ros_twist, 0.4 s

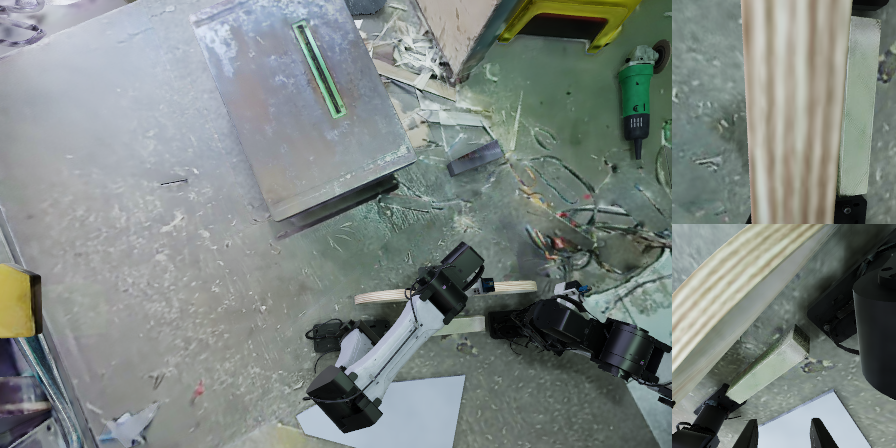R 35 -137 178, 4 26 -97, -74 -64 -20, 33. L 107 29 134, -14 -26 -96, -99 0 14, 21. Camera 192 263 1072, 10 -1 -100, -7 -100 0

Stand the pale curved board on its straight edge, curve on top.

right_twist: {linear: {x: -0.030, y: 0.033, z: 0.019}, angular: {x: -0.08, y: -0.39, z: 0.63}}
right_gripper: {position: 0.024}
left_twist: {linear: {x: 0.055, y: -0.008, z: -0.001}, angular: {x: -0.03, y: -0.26, z: 0.02}}
left_gripper: {position: 0.000}
